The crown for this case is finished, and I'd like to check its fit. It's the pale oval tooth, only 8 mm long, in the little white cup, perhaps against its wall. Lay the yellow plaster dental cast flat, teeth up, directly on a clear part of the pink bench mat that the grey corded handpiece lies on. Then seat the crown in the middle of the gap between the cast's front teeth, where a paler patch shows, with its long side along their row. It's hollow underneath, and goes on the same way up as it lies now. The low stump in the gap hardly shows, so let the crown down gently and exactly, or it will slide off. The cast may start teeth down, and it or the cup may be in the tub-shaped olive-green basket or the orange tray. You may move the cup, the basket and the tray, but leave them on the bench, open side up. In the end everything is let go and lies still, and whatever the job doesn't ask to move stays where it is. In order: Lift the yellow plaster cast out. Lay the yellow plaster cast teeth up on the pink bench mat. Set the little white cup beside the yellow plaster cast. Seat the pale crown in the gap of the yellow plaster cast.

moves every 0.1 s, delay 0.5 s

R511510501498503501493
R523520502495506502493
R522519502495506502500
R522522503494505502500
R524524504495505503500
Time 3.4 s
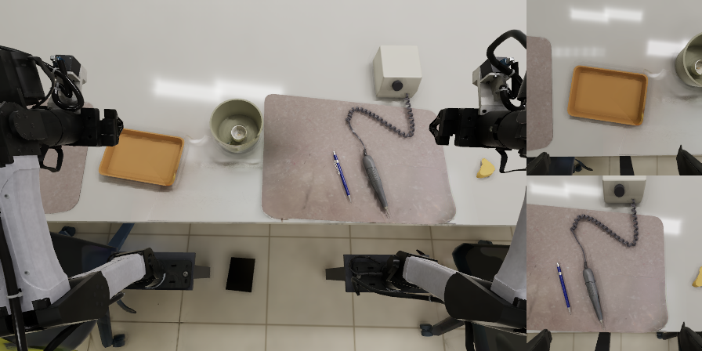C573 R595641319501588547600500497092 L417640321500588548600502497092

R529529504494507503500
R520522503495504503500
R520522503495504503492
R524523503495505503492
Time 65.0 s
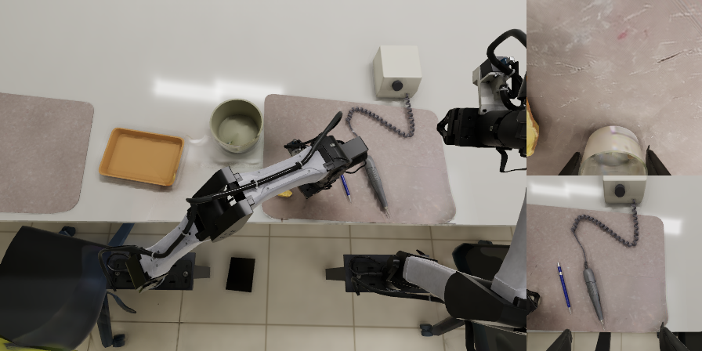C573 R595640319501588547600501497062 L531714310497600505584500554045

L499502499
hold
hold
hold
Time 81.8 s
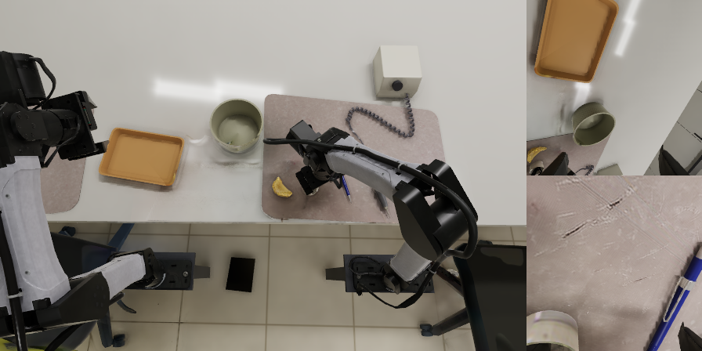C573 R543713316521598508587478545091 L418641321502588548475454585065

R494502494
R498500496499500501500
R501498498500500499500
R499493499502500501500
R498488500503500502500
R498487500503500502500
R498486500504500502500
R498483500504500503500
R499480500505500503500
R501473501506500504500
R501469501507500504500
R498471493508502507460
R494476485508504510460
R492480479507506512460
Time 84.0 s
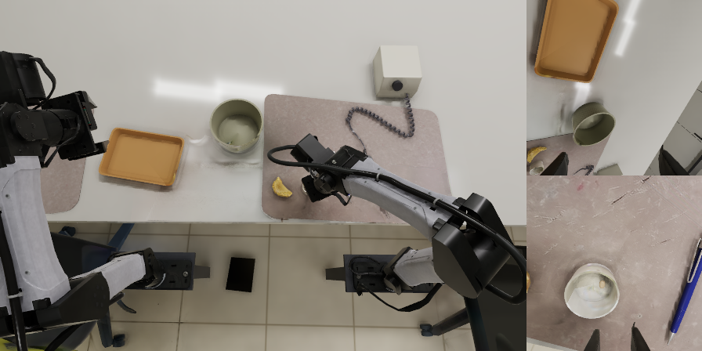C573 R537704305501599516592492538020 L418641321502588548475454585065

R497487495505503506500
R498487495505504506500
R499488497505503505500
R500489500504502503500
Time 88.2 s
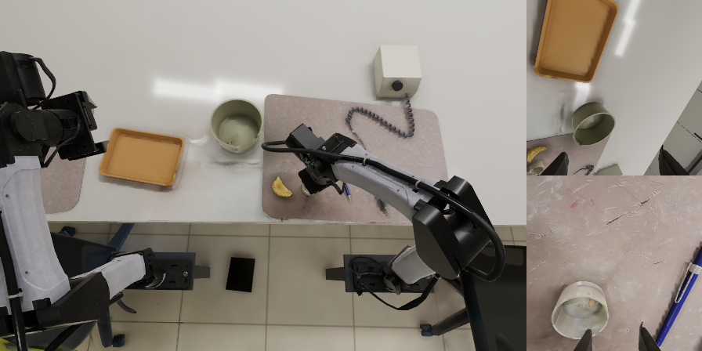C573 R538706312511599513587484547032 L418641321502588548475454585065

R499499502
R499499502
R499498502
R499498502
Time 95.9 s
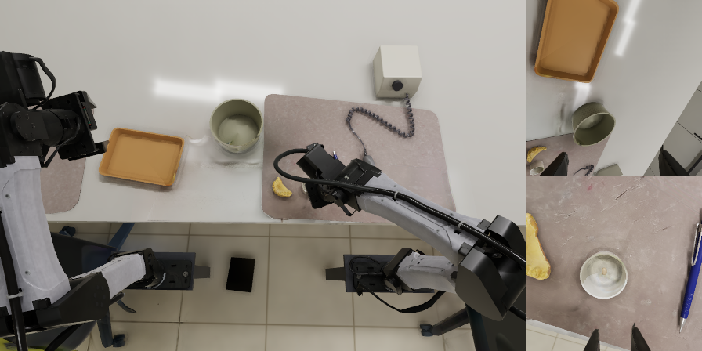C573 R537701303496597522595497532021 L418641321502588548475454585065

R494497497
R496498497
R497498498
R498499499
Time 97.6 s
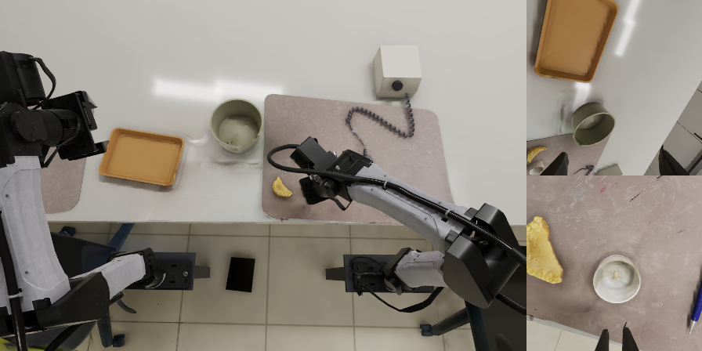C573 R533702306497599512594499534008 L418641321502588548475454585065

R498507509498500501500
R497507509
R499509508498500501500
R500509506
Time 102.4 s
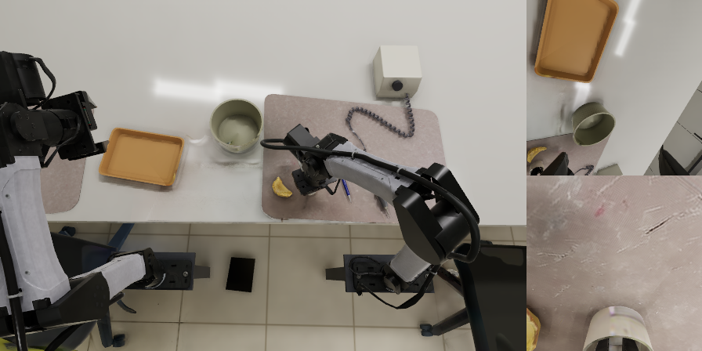C573 R532714310500600500593500537008 L418641321502588548475454585065

R500502500
hold
R500501500
hold
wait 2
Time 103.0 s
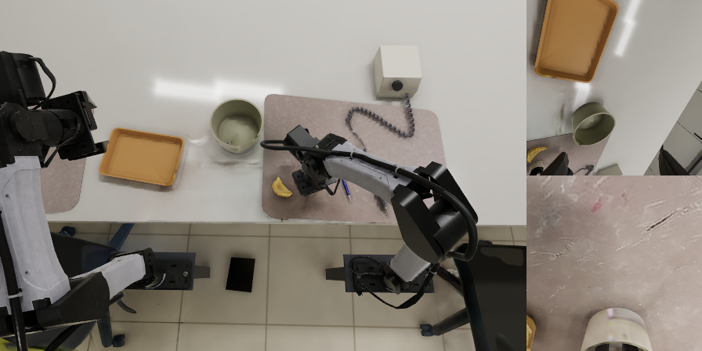C573 R532715309500600499593500537008 L418641321502588548475454585065

hold
hold
R501501499499500499500
R502501498
R501501498
R501501498
R501501498
R501501498
R501501498
R501501498
hold
R501501499499500499495
R501501499499500499495
R500501500499500499495
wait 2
R500500500499500500508
hold
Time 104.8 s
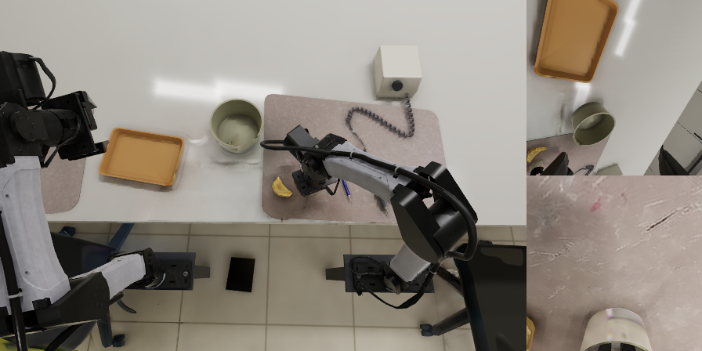C573 R532715309501600499593500537005 L418641321502588548475454585065

hold
hold
R499498502501500500500
R497496504502500501500
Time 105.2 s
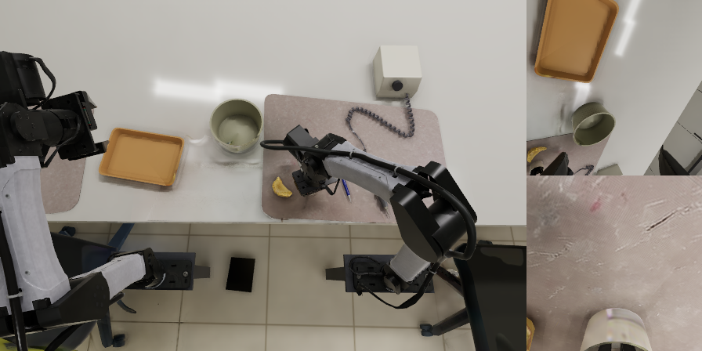C573 R532716309501600499593500537005 L418641321502588548475454585065

R496490505503500503500
R495485506504500504500
R494484506504500504500
R495484506505500504500
R495480506505500505500
R495477506506500505500
R495470506507500506500
R494466507508500507500
R494466505505499505500
R493467504501498501500
R482470505501493502500
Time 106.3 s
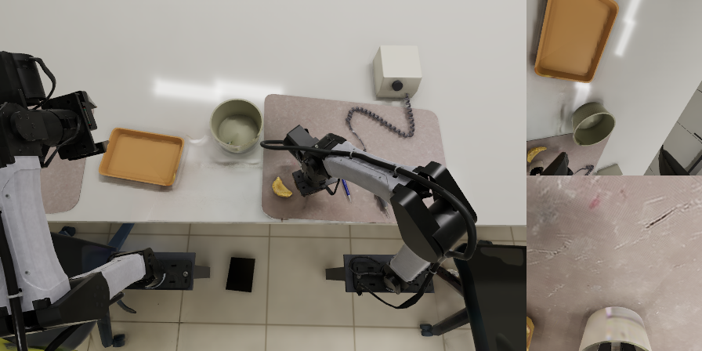C573 R533715309501600499593499537005 L418641321502588548475454585065

R471474507503488504500
R462483502503482505500
R457487499502478506500
R455487498503476508500
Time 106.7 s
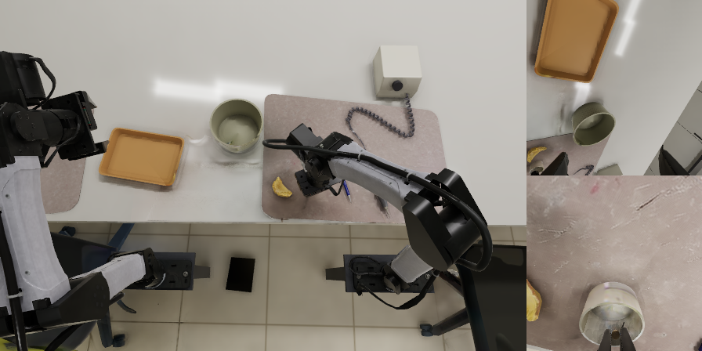C573 R534709307503600496593499537005 L418641321502588548475454585065

R456487498503476509500
R466487499503482508500
R469489500503484506500
R471491501503485506500
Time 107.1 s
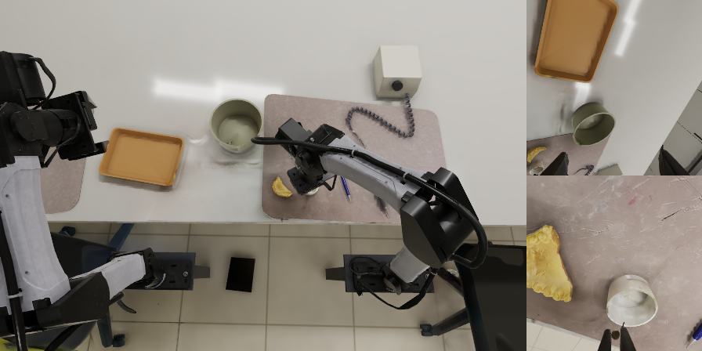C573 R526705308502600497587500550005 L418641321502588548475454585065

R473492501503487506500
R480496501503490504500
R483498502503493503500
R485499503504494503500
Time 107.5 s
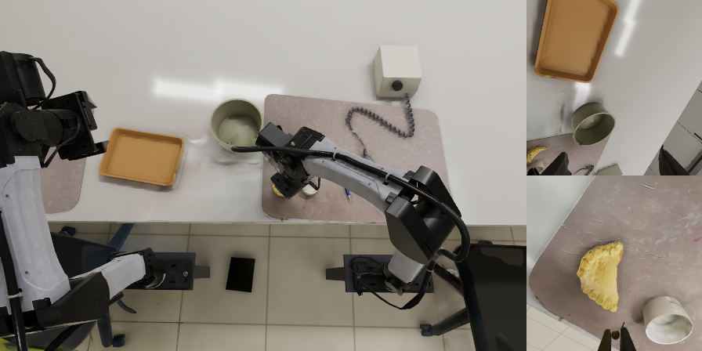C573 R516704306499600497575503566005 L418641321502588548475454585065

R486498505505495503500
R487497505505496503500
R489499504504497502500
R491500504504497502500
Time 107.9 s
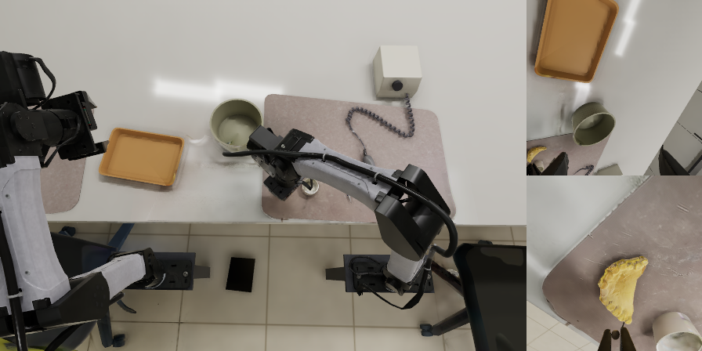C573 R513707305500600496568503573005 L418641321502588548475454585065

R492499505505497502500
R493497504505498502500
R495496503504498501500
R496496502503498501500
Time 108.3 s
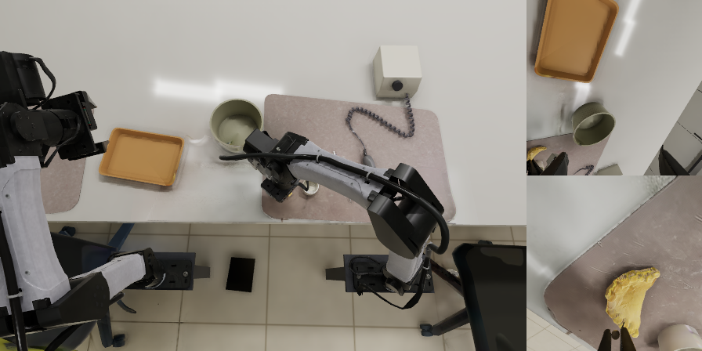C573 R511709305500600496566503575005 L418641321502588548475454585065

R496496502503498501500
R495496502503498501500
R495496502503498501500
R496496502502499501500
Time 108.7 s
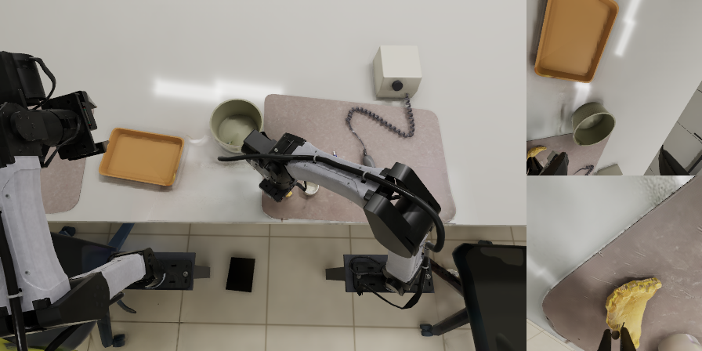C573 R510709306499600498566502575005 L418641321502588548475454585065

R496496502
R497496502
R497496502
R497496502
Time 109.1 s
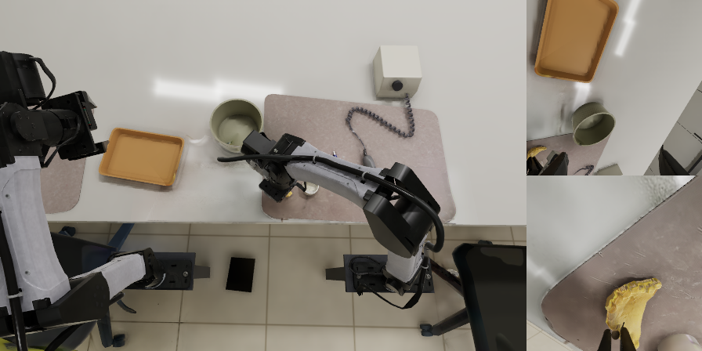C573 R510710306500600499565501576005 L418641321502588548475454585065

R497496502
R497496502
R497497501
R498498501
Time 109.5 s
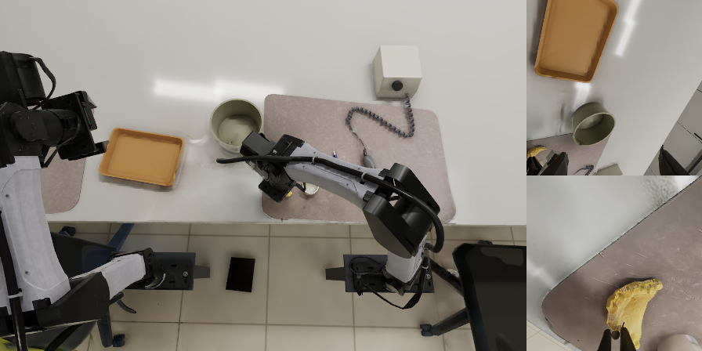C573 R510709306500600499565500576005 L418641321502588548475454585065

R499498500
hold
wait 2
R500501500
R500502500
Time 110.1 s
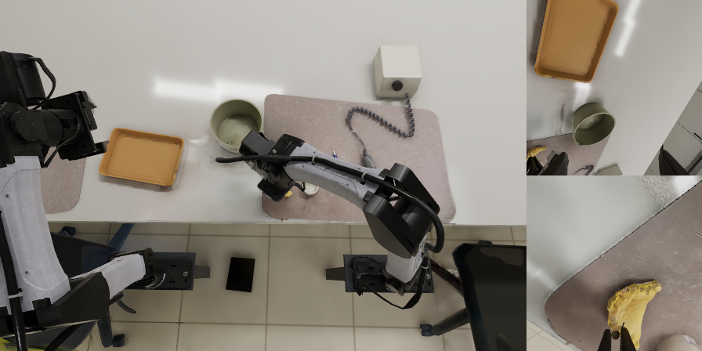C573 R509709306499600500565500576005 L418641321502588548475454585065

R500504500
R500505499
R501507498
R502508497
R504508497
R505508496
R506508496498500497500
R506509496498500497500
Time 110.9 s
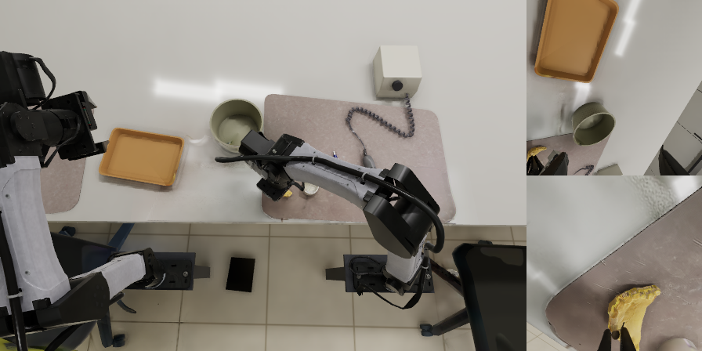C573 R508709307498600501565501576005 L418641321502588548475454585065

R505508496
R505508496
R505508496
R505507497
R504505498
R502502499
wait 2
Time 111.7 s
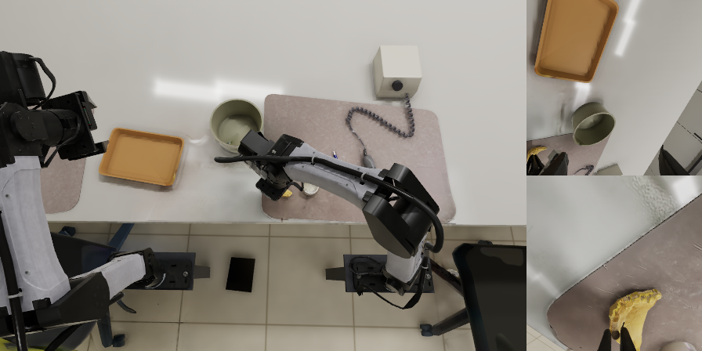C573 R508710307498600501564501577005 L418641321502588548475454585065

hold
R501501499
R501502499
R501502499
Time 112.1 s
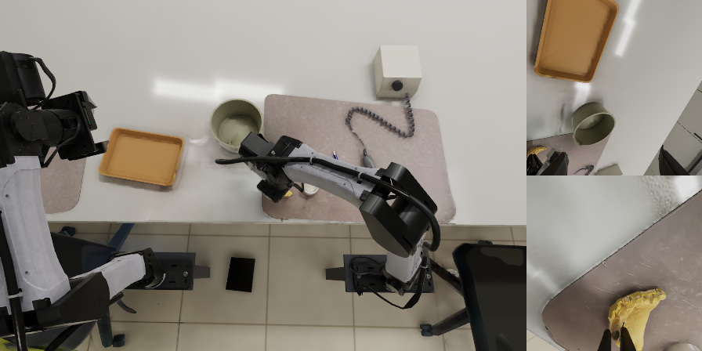C573 R509711306500600500564500577005 L418641321502588548475454585065

R499502500
R498501501
R498501501
R498500501
R498500501
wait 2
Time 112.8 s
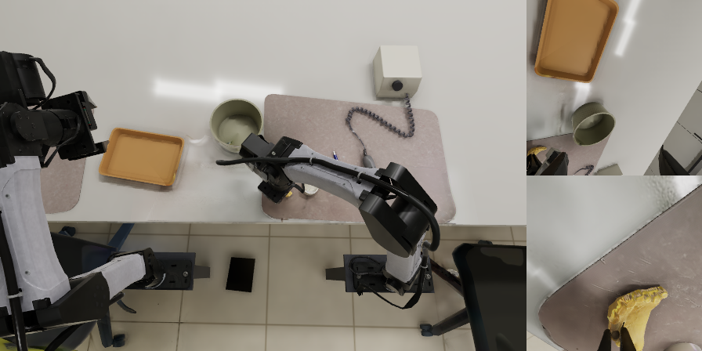C573 R509712306500600500564500577005 L418641321502588548475454585065

hold
R499500501
hold
hold
hold
hold
R499500501
R498501501
R498501501
R498500501
R498500501
R498500501
R498500501
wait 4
R501499500
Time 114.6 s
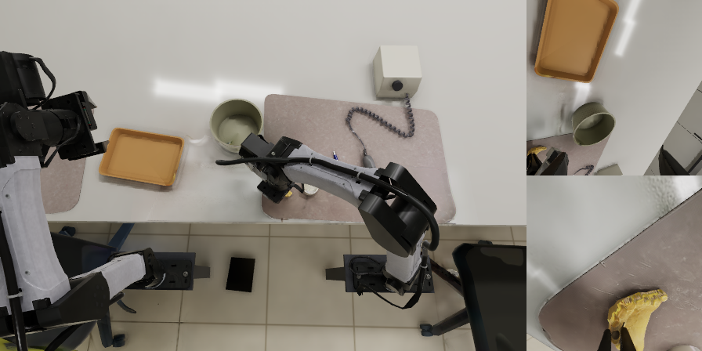C573 R509712306500600500564500577005 L418641321502588548475454585065

R503500499
R502500499
R503500498
R503500498
R503500499
R503500498
R503500498
R503500499
R503500498
R503500498500500499514
R503500498500500499506
R502500498
R501499498
R501499499
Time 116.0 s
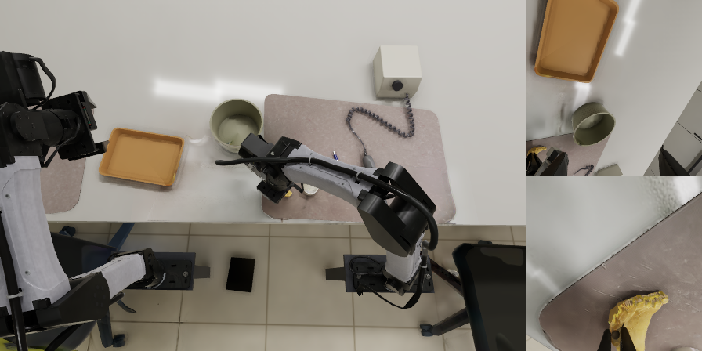C573 R509712306500600500564500577005 L418641321502588548475454585065

R501499499
R501498499
R499495499500500501500
R497492500500500502500
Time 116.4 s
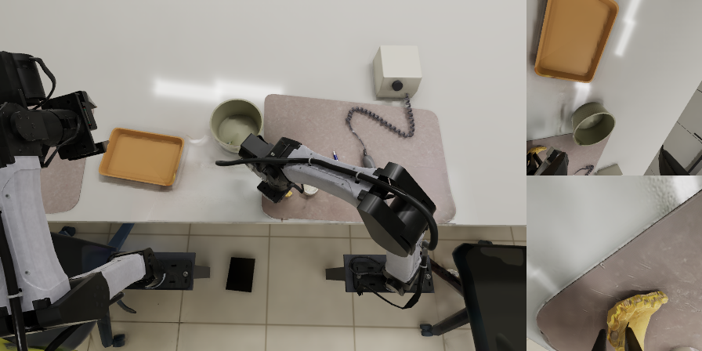C573 R509712306500600500564500577012 L418641321502588548475454585065

R495485501502500504500
R494479503503500506500
R494478503503499506500
R495480502503499505500
R497481501502500504500
R497481501502500504500
R498481500501500502535
R499482500500500500535
R498478502500500500519
